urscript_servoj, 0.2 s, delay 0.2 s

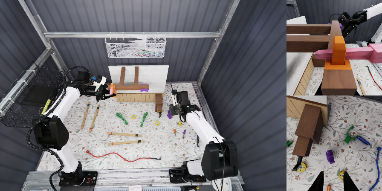R joints 7 78 57 -31 4 -5, 364 -272 163, 62 1 -79, 15 -98 11, 30. L joints -5 105 97 -53 80 61, 374 103 314, -1 -99 -16, -100 1 0, 25. Camera -131 -53 891, 64 -2 -77, -2 -100 0
servoj([0.1239, 1.3559, 0.9933, -0.5427, 0.0661, -0.0895]) # right
rq_move(171) # right
servoj([-0.0887, 1.8314, 1.7005, -0.9317, 1.3996, 1.0574]) # left
rq_move(186) # left

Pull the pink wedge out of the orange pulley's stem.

servoj([0.3207, 1.0771, 0.7265, -0.1310, 0.0665, -0.4184]) # right
rq_move(174) # right
rq_move(255) # left
